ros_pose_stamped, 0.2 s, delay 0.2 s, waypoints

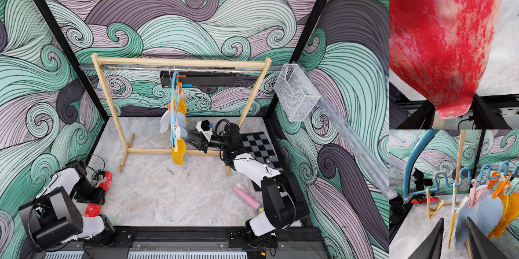R 336 -34 296, 24 97 0, 97 -24 7, 37. L 138 402 51, -11 0 -99, -10 -99 1, 57. Camera -126 -64 877, 65 1 -76, 1 -100 -1
right_pose: {position: {x: 0.3363, y: -0.0345, z: 0.2959}, orientation: {x: -0.540, y: -0.457, z: -0.572, w: 0.416}}
right_gripper: {position: 0.0370}
left_pose: {position: {x: 0.1384, y: 0.4015, z: 0.0507}, orientation: {x: 0.997, y: -0.051, z: -0.054, w: 0.003}}
left_gripper: {position: 0.0572}

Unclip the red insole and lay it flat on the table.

right_pose: {position: {x: 0.3422, y: -0.0185, z: 0.2979}, orientation: {x: -0.548, y: -0.447, z: -0.573, w: 0.413}}
right_gripper: {position: 0.0375}
left_pose: {position: {x: 0.1323, y: 0.4115, z: 0.0187}, orientation: {x: 0.995, y: -0.068, z: -0.080, w: -0.003}}
left_gripper: {position: 0.0523}
